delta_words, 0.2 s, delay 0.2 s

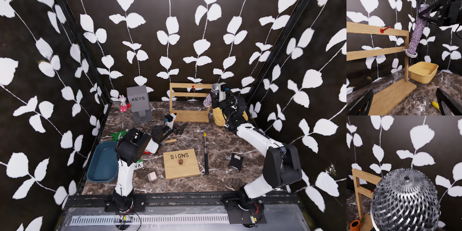R 239 533 627, -36 -5 93, 93 -13 35, 35. L 55 690 552, 72 -18 67, 68 0 -73, 94. Camera 873, 1 77 64, 100 -1 0

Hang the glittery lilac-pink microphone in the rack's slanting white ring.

R left 1 down 21 near 5 tipright 2 close 11 L right 0 tipaway 0
